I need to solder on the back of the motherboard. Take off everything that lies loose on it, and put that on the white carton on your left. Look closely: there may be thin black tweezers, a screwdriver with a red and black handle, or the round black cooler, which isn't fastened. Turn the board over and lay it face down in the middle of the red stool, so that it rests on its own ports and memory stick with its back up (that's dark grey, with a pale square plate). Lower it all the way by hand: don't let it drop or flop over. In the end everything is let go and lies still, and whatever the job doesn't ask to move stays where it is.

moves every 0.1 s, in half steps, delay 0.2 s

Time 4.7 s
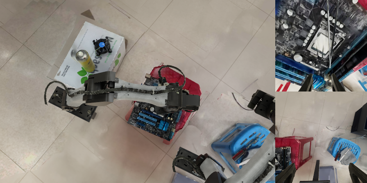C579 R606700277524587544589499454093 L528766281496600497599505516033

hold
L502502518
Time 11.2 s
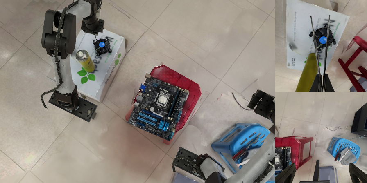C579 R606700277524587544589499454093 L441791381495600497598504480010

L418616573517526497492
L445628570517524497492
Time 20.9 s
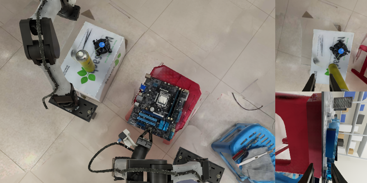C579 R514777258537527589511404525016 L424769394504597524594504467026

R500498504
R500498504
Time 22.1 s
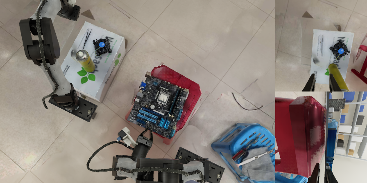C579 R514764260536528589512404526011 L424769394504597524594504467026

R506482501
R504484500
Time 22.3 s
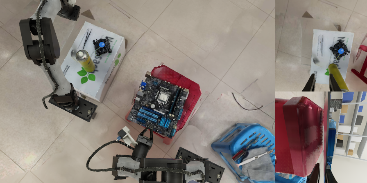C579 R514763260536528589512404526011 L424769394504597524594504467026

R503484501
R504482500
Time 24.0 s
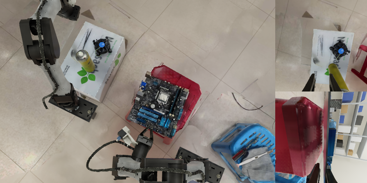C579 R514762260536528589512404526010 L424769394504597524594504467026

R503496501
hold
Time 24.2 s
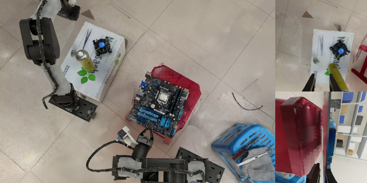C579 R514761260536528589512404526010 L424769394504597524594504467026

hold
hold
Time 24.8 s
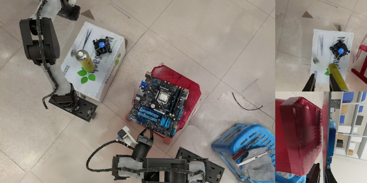C579 R514759261536532588513405529010 L424769394504597524594504467026

R511406540484490501491
R509394551489486497491
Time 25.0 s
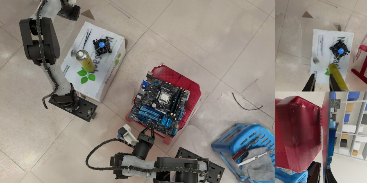C579 R516753262536541584519409536010 L424769394504597524594504467026

R510382560494486499491
R505372565498486504491
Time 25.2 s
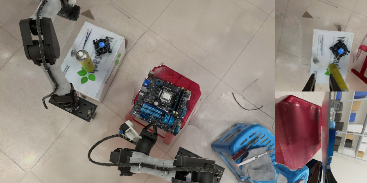C579 R518746264535547581521412543010 L424769394504597524594504467026

R504368571496490512491
R506368574493496519491
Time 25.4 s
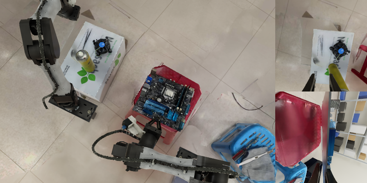C579 R521738268534553578522415548010 L424769394504597524594504467026

R507380576489500528491
R506392574485502533491
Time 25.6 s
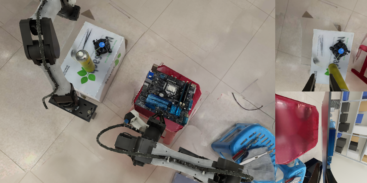C579 R523729273532559575527419553010 L424769394504597524594504467026

R502408567483504541491
R493418564485504547491
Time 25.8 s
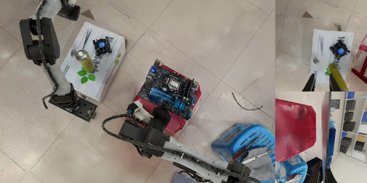C579 R526721278530566568533425557010 L424769394504597524594504467026

R486426556489508554491
R479432553491510557491
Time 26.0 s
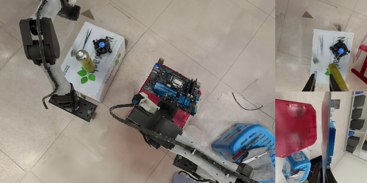C579 R529716281527575560542434563010 L424769394504597524594504467026

R475440551495514560491
R472446553496518561491
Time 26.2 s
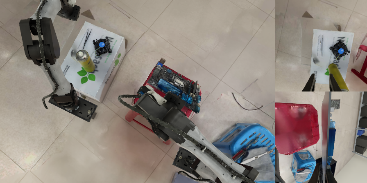C579 R532711282522582554552444565010 L424769394504597524594504467026

R470452554500522564491
R469452555503526564491
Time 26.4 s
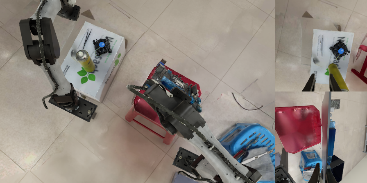C579 R534708283516587547561454564010 L424769394504597524594504467026

R467454556507532567491
R466454559509534567491
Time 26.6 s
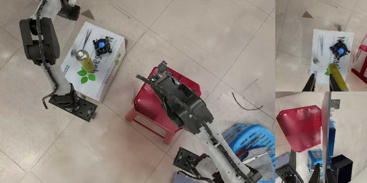C579 R535707284510591540570465562010 L424769394504597524594504467026

R467456561511536566491
R467458563511538566491
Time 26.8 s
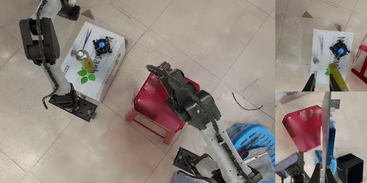C579 R537705284504593535579475556010 L424769394504597524594504467026

R465460565513540565491
R463462566513540565491
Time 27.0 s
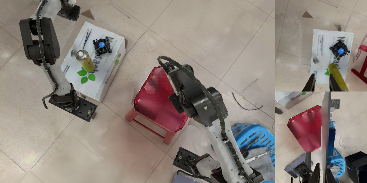C579 R539705285499595531587486547010 L424769394504597524594504467026

R466466566514540567491
R466466566514538567491
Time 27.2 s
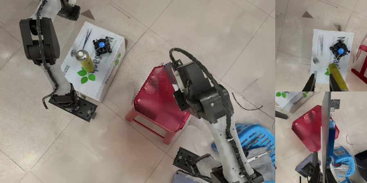C579 R540705285493596528593496536010 L424769394504597524594504467026

R469472567514538567491
R468476565514536567491
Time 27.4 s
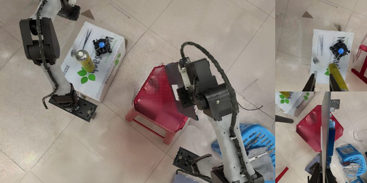C579 R542705286487596526597506524010 L424769394504597524594504467026

R468478562516532570491
R467474561520530573491
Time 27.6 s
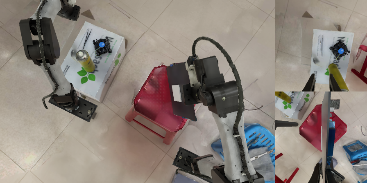C579 R544707286482596522598516512010 L424769394504597524594504467026

R469472560522528576491
R467470561525524577491
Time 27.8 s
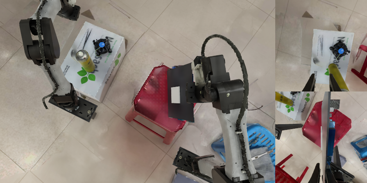C579 R545709286475595519597526499010 L424769394504597524594504467026

R468470558527520580491
R470470557529516581491
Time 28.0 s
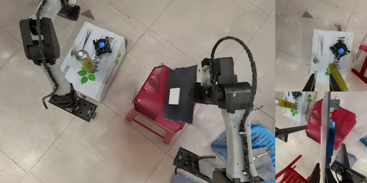C579 R547712286466592519592537487010 L424769394504597524594504467026

R470470554532512584491
R472468553537508585491
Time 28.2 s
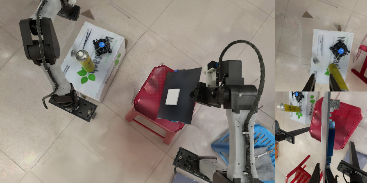C579 R549715285457588520585547477010 L424769394504597524594504467026

R470470554544502588491
R469468552549498590491
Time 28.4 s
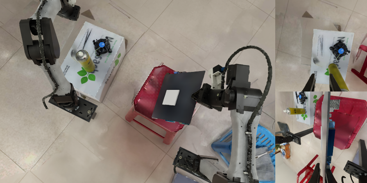C579 R551718285447582522576557469010 L424769394504597524594504467026

R470470554558494589491
R473472555564492587491
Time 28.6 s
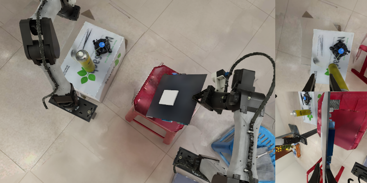C579 R552723284437574524565567463010 L424769394504597524594504467026

R480482555567494581491
R487490555568494575491
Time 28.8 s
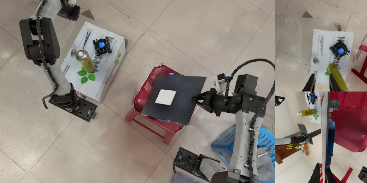C579 R552728284428564528554576464010 L424769394504597524594504467026

R495496553565496563491
R500494549562500553491
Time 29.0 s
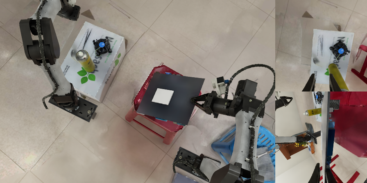C579 R553733284422554531545583467010 L424769394504597524594504467026

R503488546558502544491
R505488542551504539491
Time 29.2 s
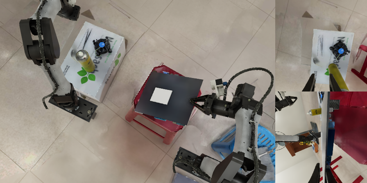C579 R553738285418546533538588472010 L424769394504597524594504467026

R506488539545504533491
R506492536539504532491
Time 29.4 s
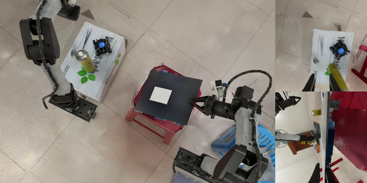C579 R554742285416542534536590477010 L424769394504597524594504467026

R508496531535504530491
R508504528530506529491
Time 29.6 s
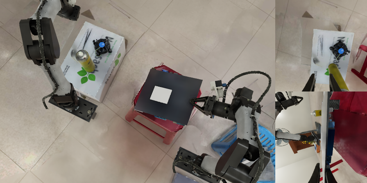C579 R555744285415539535534592480010 L424769394504597524594504467026

R506506525527508528491
R507508522523508526491
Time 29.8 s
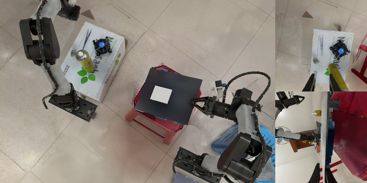C579 R556746286414536536532593484010 L424769394504597524594504467026

R507510522519508523491
R507514519518506522491
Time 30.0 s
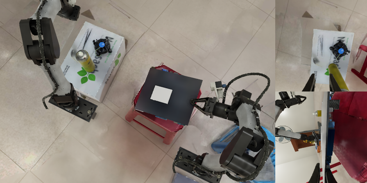C579 R556748285413533536530594487010 L424769394504597524594504467026

R508518516516506521491
R509522514513506520491
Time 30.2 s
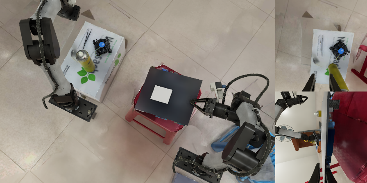C579 R557750285412530537528595489010 L424769394504597524594504467026

R509524514512506519491
R509524514511506517491
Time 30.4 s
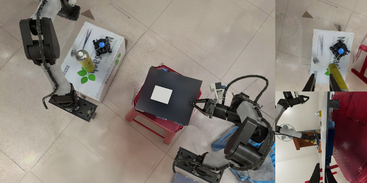C579 R557753285411526537525596491010 L424769394504597524594504467026

R509528511509506518491
R509532511510506520491
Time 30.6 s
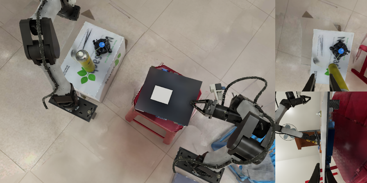C579 R558755285410523538522597493010 L424769394504597524594504467026

R509536511510506520491
R510536508512506519491
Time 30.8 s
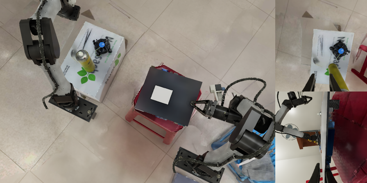C579 R558757285410519538518598494010 L424769394504597524594504467026

R509536506511506517491
R509538506511506517491
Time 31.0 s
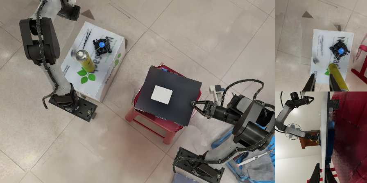C579 R559760285409514538513599496010 L424769394504597524594504467026

R508538505511506517491
R508540505512506516491
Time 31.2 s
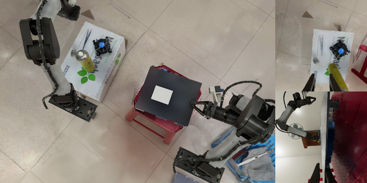C579 R560762285408510539509600497010 L424769394504597524594504467026

R505528504509508511491
R503518505508508505491
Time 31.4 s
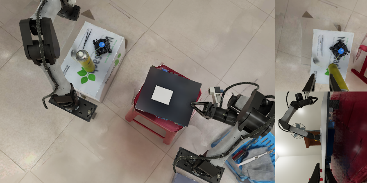C579 R560765285408505538505600498010 L424769394504597524594504467026

R502512506504508502491
R502512506501508502491
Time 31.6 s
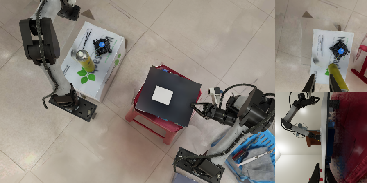C579 R560766285408503539503600501010 L424769394504597524594504467026

R502512506501508502523
R502512506501508502523
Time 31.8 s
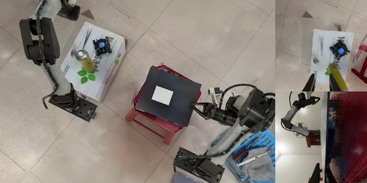C579 R560766285408503539503600501010 L424769394504597524594504467026

R502512506501508502518
R502514506501508502500
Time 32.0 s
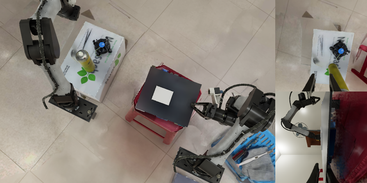C579 R560765285408502538503600501031 L424769394504597524594504467026

R502514506501508502500
R503516508501508502500
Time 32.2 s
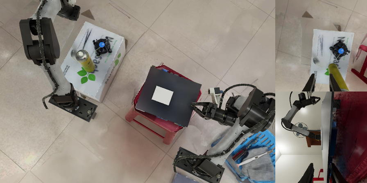C579 R560765285408502538503600501032 L424769394504597524594504467026

R502516506501508502500
R503516508499508503500
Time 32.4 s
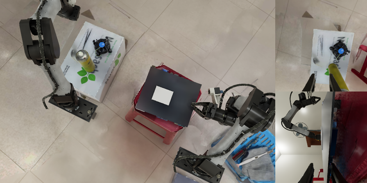C579 R560765285408502538503600502032 L424769394504597524594504467026

R502516506499508503500
R502516506498508504500
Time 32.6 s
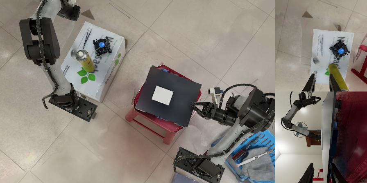C579 R560765285408502538504600503032 L424769394504597524594504467026

R502516506498508504500
R502516506495508503500
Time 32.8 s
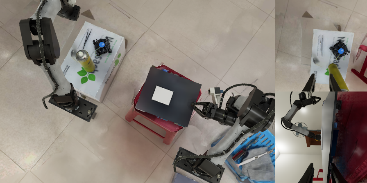C579 R560765285408502538504600503032 L424769394504597524594504467026

R502514506495508503500
R502516506495508503500
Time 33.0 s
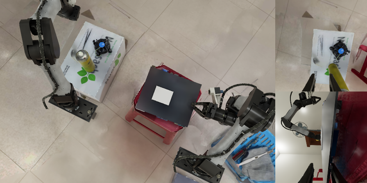C579 R560765285408502538504600504032 L424769394504597524594504467026

R502516506498508504500
R502516506498508504500
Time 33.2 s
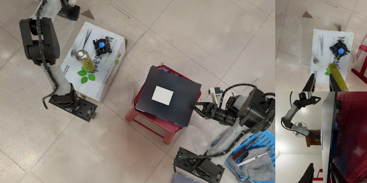C579 R560765285408502538504600503032 L424769394504597524594504467026

R502514506498508504500
R502514506496508505500
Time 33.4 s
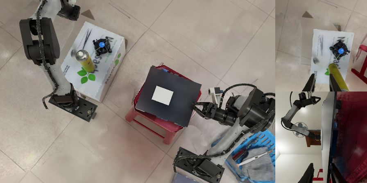C579 R560765285408502538504600503032 L424769394504597524594504467026

R502514506495508503500
R502514506495508503500
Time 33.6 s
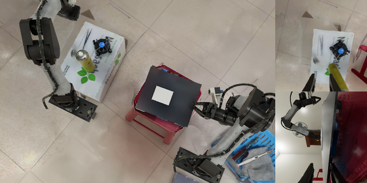C579 R560765285408502538504600504032 L424769394504597524594504467026

R502516506495508503500
R502516506498508504500
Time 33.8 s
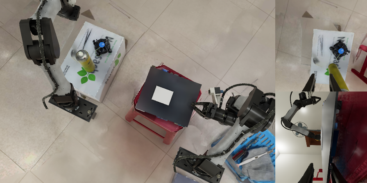C579 R560765285408502538504600503032 L424769394504597524594504467026

R502516506498508504500
R502514506498508504500
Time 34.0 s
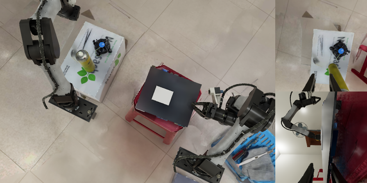C579 R560765285408502538504600503032 L424769394504597524594504467026

R502514506495508503500
R502514506495508503500
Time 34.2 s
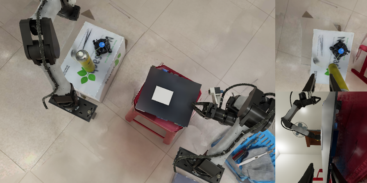C579 R560765285408502538504600504032 L424769394504597524594504467026

R502516506495508503500
R502516506498508504500
